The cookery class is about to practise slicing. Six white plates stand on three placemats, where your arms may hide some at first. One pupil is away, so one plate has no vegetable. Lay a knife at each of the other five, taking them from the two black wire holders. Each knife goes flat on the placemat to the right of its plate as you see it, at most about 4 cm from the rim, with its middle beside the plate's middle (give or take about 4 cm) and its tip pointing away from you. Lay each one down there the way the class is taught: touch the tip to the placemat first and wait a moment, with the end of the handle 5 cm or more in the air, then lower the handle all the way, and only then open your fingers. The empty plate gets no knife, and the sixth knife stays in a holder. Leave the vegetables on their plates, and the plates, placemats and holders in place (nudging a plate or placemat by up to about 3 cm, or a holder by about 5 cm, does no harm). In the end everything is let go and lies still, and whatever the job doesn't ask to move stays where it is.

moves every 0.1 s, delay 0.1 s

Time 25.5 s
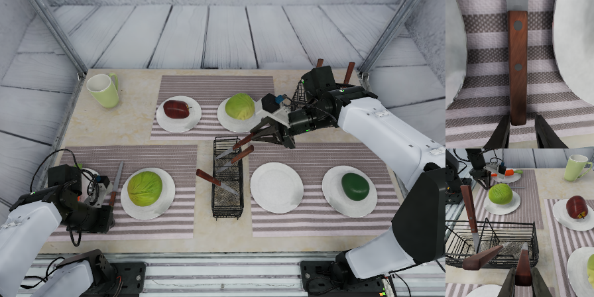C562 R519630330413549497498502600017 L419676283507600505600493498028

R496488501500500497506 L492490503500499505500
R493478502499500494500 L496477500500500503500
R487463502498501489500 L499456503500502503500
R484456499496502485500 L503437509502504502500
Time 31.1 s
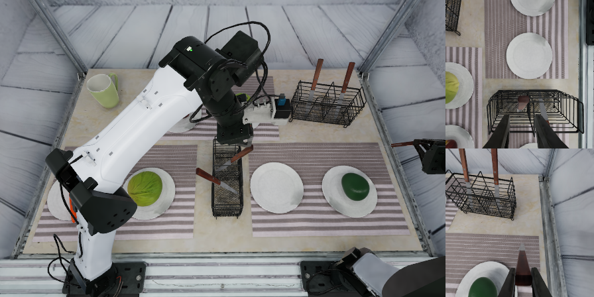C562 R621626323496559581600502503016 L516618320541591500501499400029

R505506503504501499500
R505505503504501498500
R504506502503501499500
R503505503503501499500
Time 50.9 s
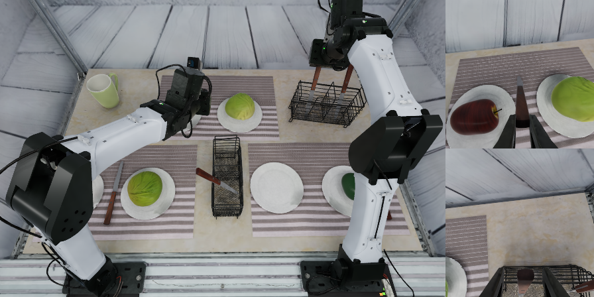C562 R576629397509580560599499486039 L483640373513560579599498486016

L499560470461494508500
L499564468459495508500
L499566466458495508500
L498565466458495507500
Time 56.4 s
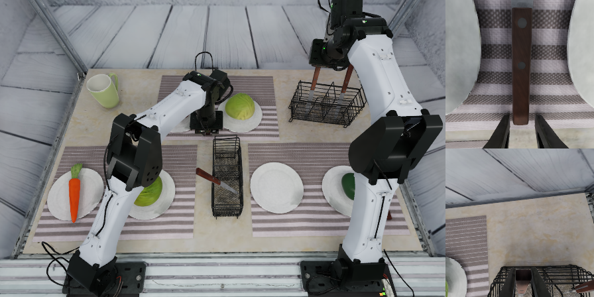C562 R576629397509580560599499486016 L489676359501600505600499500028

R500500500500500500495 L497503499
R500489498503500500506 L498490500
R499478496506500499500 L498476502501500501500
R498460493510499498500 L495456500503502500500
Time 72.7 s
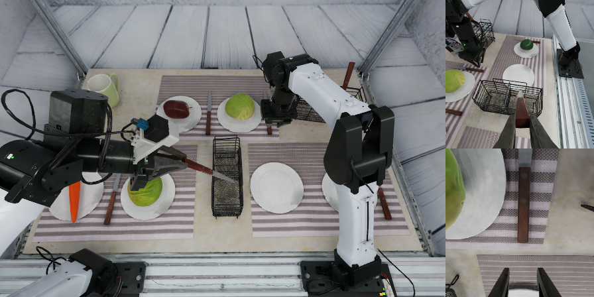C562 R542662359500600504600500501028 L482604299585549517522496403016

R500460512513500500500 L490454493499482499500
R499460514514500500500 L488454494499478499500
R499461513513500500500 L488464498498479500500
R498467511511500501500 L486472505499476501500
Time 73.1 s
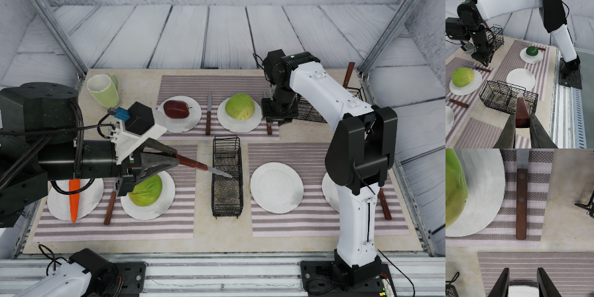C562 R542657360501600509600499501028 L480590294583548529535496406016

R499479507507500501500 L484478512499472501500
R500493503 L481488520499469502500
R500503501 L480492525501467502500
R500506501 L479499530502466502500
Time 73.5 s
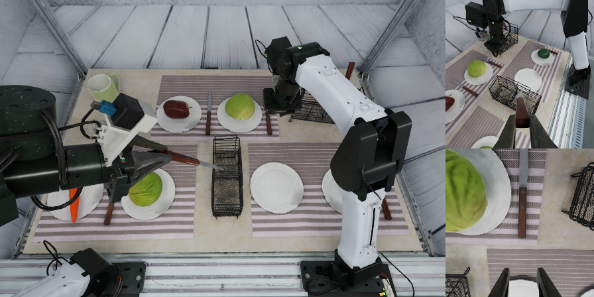C562 R542650362500599516600500501029 L478588295575551542551495414016

R500506500 L480503533502465502500
R500505500 L482509535503465501500
R500505500 L483513538503465501500
R500505500 L485516538504465500500
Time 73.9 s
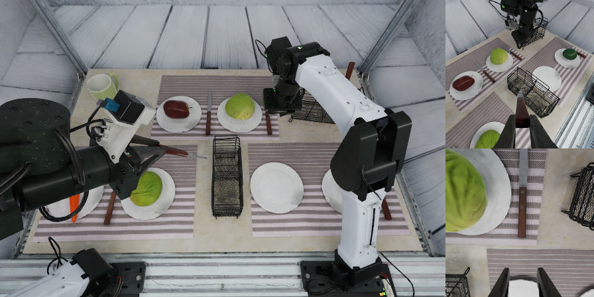C562 R542650362500599516600500501029 L473595301556557560574498433016

R500505500 L486516539505465499500
R500505500 L490519538506465499500
R500506500 L491521538506464498500
R500505500 L494523535507465497500
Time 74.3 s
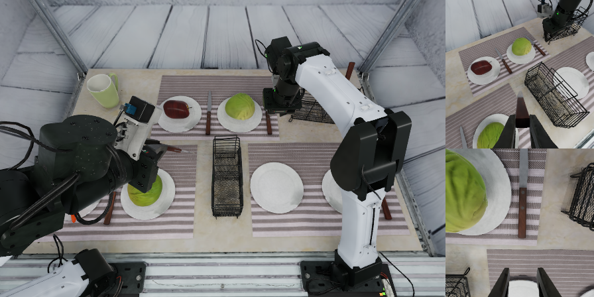C562 R542650362500599516600500501029 L471604308537561570588501452016

R500503500 L495523533508465496500
L496511527508472495500
L496509524509475495500
L497508521509478494500
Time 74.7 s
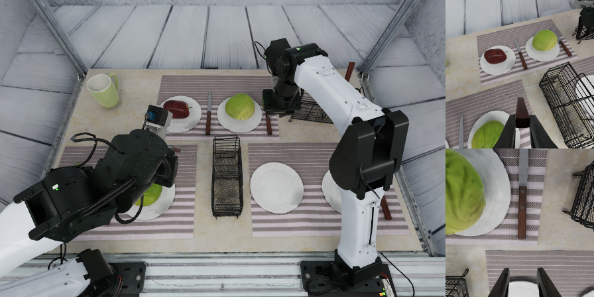C562 R542652362501599515600499501029 L471617315516562577597503477016

L498513519508479495500
L499512516507482496500
L499507514508485496500
L498503512508488497500
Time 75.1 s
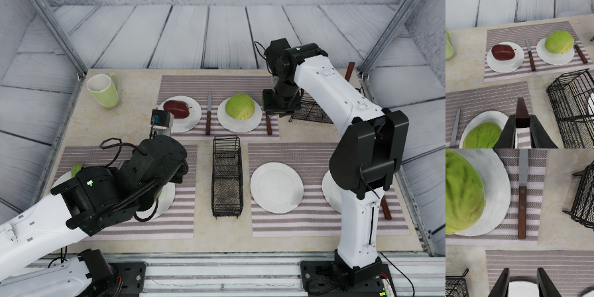C562 R542652362500599515600499501029 L471624317507562578599503489016

L498501510508490497500
L499501509507492498500
L499501509507493498500
L500501508507493499500
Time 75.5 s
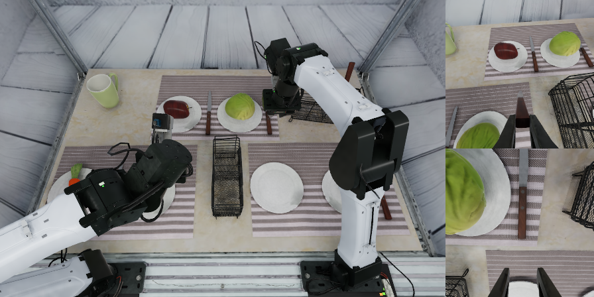C562 R542652362500599515600499501029 L470627318504560580600502494016

L500501508507493499500
L499500508506493499500
L499497508506494499500
L498494507506494499500
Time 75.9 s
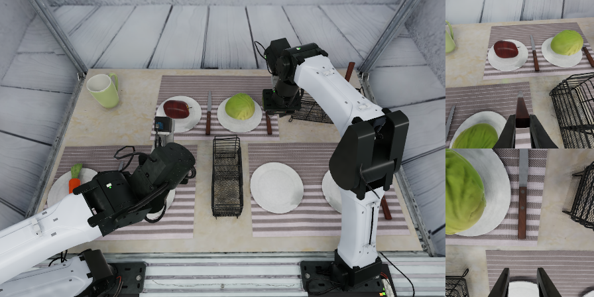C562 R542652362500599515600499501029 L471630319503560580600501495016

L498493506506495499500
L498494506506495500500
L498494506506495500500
L498493506506495500500
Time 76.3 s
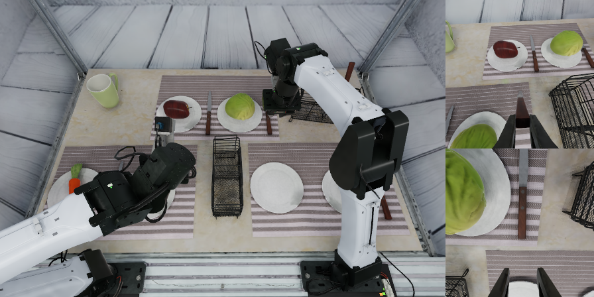C562 R542652362500599515600499501029 L471630319503559580600501496016

L497494505505495500500
L498496504503496500500
L498498502502497500500
hold
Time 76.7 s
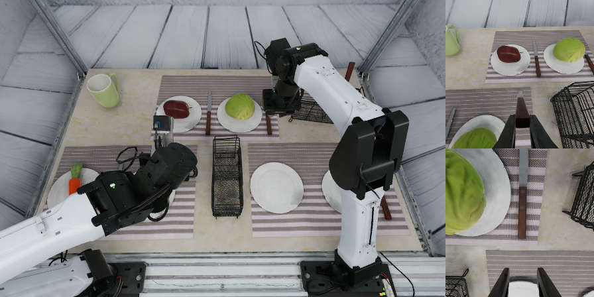C562 R542652362500599515600499501029 L470629321499556583600501500016

hold
hold
hold
hold
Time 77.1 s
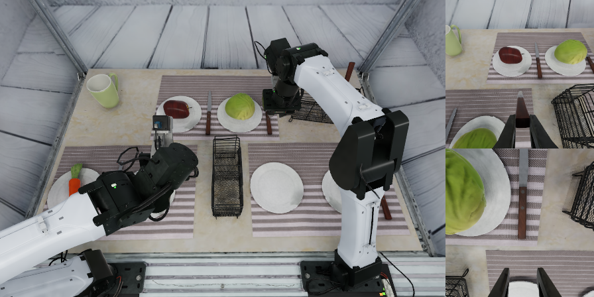C562 R542652362500599515600499501029 L470628321499555583600501501016

L501505498
L502510497
L502515491
L501518487
L500515483
L498512481
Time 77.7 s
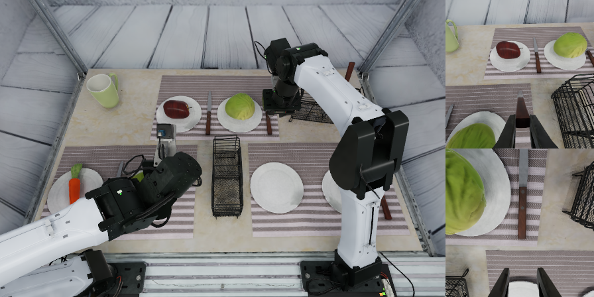C562 R542652362500599515600499501029 L472633318500556583600502499016

L497508479
L495508478
L493508481
L491509486
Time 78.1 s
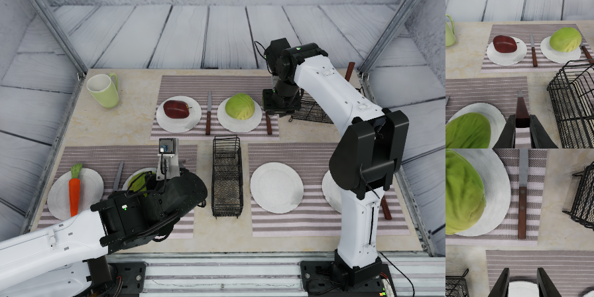C562 R542652362500599515600499501029 L473636311501554584600499499016

L490508490
L491508493498499502500
L491508494497500503500
L492507495497500504500
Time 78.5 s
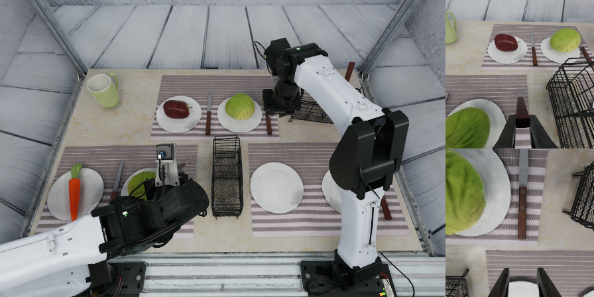C562 R542652362500599515600499501029 L473636310501553584600497501016

L492508495497501504500
L492508495497501504500
L492508494497501504500
L494508495497501504500
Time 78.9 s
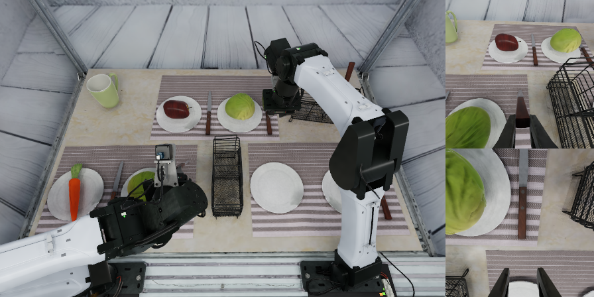C562 R542652362500599515600499501029 L472636309501554584600497501016

L495508495497501504500
L496508496498501504500
L496508496498501504500
L496508496497500503500
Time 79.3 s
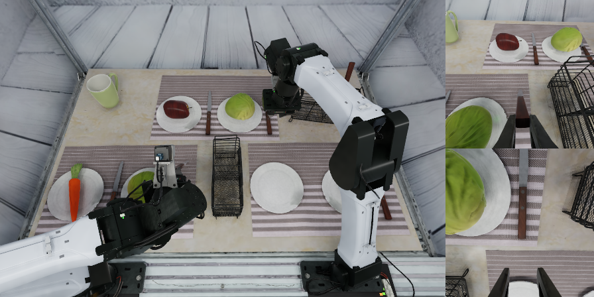C562 R542652362500599515600499501029 L472636309501553584600498501016

L496508496497500503500
L496508496497501503500
L497512490493501503500
L498516484489501503500
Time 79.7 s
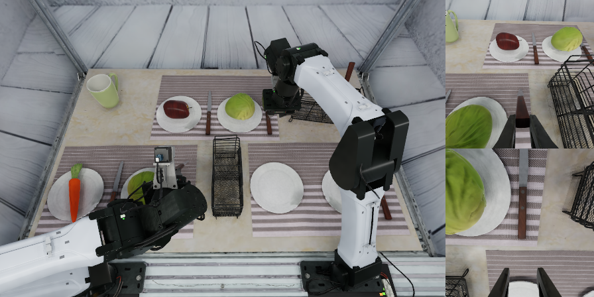C562 R542652362500599515600499501029 L472637308501554584600498501016

L499523476482501502500
L500527471476501501500
L501531468473500500500
L501534466471500500500
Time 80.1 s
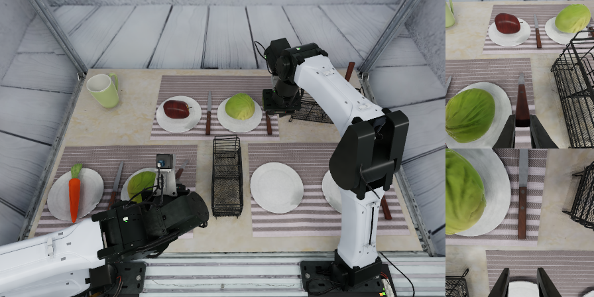C562 R542652362500599515600499501029 L471643301500567574600501500017

L502536468470500499500
L503535471470499498500
L504534475471499497500
L505534478471499497500
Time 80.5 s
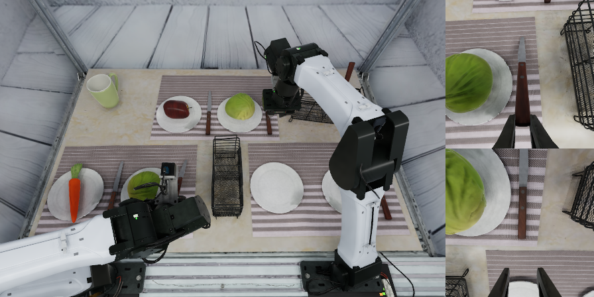C562 R542652362500599515600499501029 L470653294498583556600503499017

L506536481471499497500
L506537483471500497500
L507527487479501497500
L508523489482502496500
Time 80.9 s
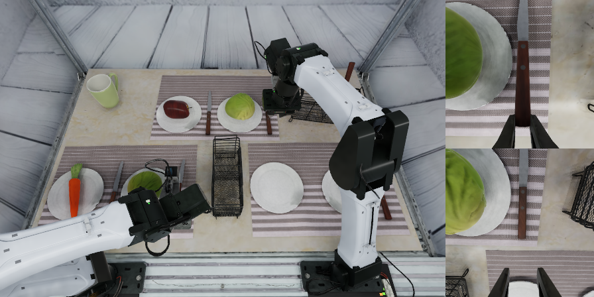C562 R542652362500599515600499501029 L469665289496596529600504503017

L510520492484503496500
L510520495485502496500
L510518497488502496500
L510514499492502495500
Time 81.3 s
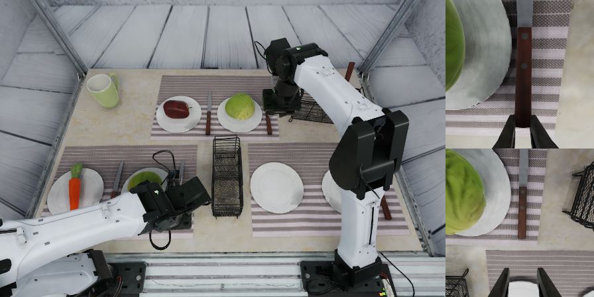C562 R542652362500599515600499501029 L469671287495599515600505502017

L510512500495502495500
L510511500497502495500
L510510501497502496500
L510508503498502496500
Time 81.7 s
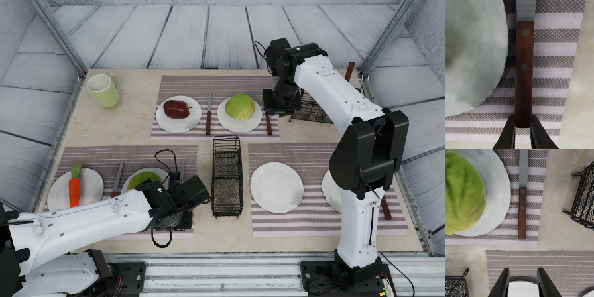C562 R542652362500599515600499501029 L469675286496599511600504502016

L510506504497502496500
L510506504496502496500
L510505504496502496500
L510506504495502496500
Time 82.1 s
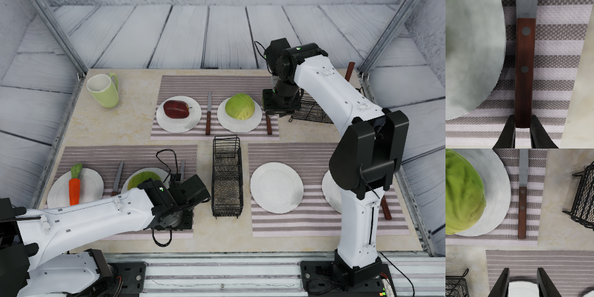C562 R542652362500599515600499501029 L469676286496600509600504502016

L510505504496501496500
L510505503497501497500
L509505503498501497500
L509505503499501497500
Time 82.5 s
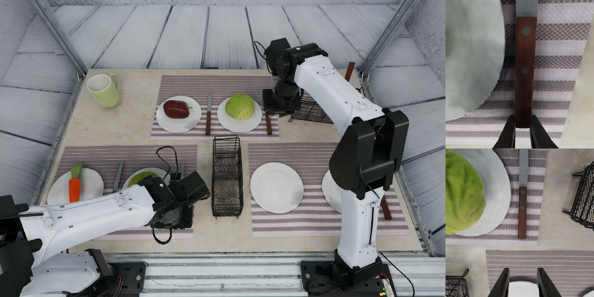C562 R542652362500599515600499501029 L469676286497600506600503501016

L509505503499501497500
L509505503499501497500
L509505503499501497500
L509505503499501497500
L509505503499501497500
L509505503499501497500
L509505503499501497500
L509505503499501497500
L509505503499501497500
L509505503499501497514
L510505503499501497513
L510505503499502496508
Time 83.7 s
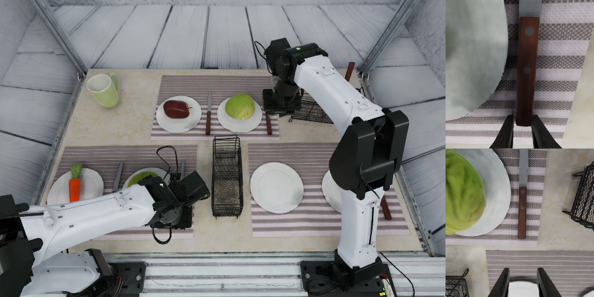C562 R542652362500599515600499501029 L467676286494600505600505502028

L514506504499502495500
L514506504499502495500
L514506503499502495500
L510493501500501496500
L506481500500501498500
L506460503503501497500
L508441507506501496500
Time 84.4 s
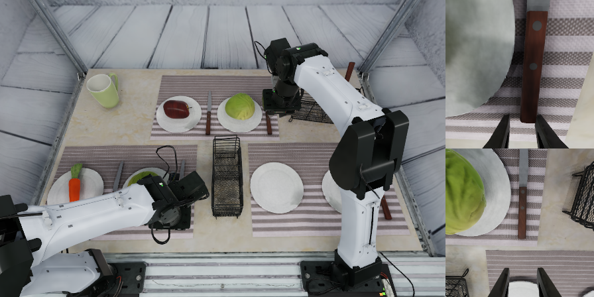C562 R542652362500599515600499501029 L467674285494600503600506502028

L509429513511501494500
L505428514513501495500
L499452510510501499500
L498473506506500501500
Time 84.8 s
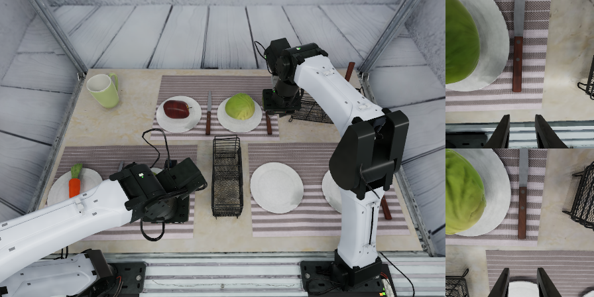C562 R542652362500599515600499501029 L469653287501599513600499500028

L499489505504500502500
L502492506504500500500
L506492508504500498500
L507492509505500497500
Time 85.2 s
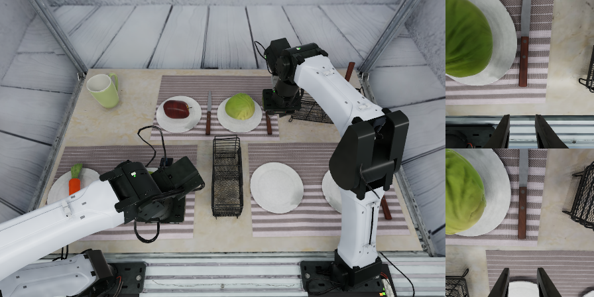C562 R542652362500599515600499501029 L467652286498599513600502500028

L508492509504500497500
L507494507503500497500
L505497505502500498500
L503500503
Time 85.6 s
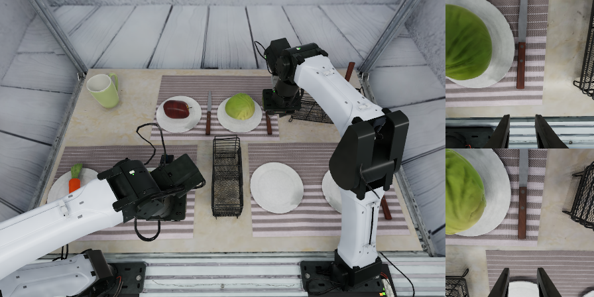C562 R542652362500599515600499501029 L468650288499599515600501500028

L501500501
L501500501
hold
hold
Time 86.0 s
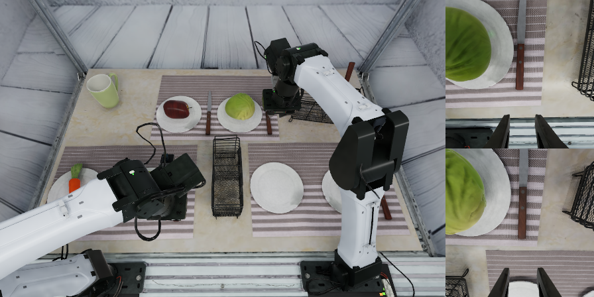C562 R542652362500599515600499501029 L469650288499599516600501500028

hold
hold
hold
hold
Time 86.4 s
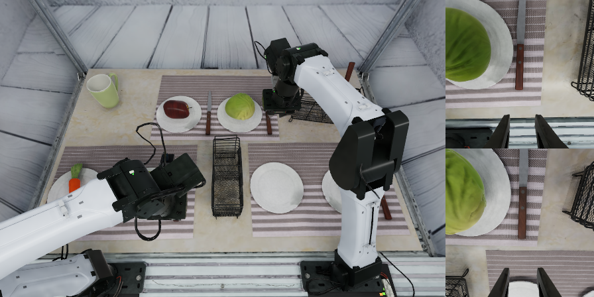C562 R542652362500599515600499501029 L469650288500599516600500500028

hold
hold
hold
hold
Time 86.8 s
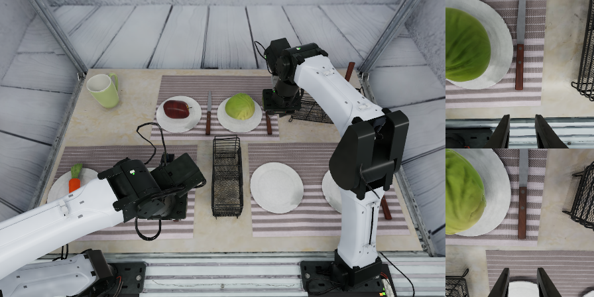C562 R542652362500599515600499501029 L469650288499599516600501500028

hold
hold
hold
hold
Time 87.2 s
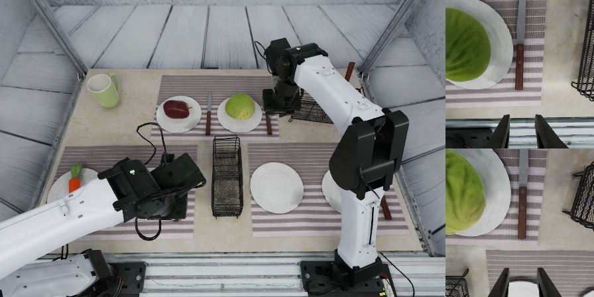C562 R542652362500599515600499501029 L469650288499599516600501500028

done
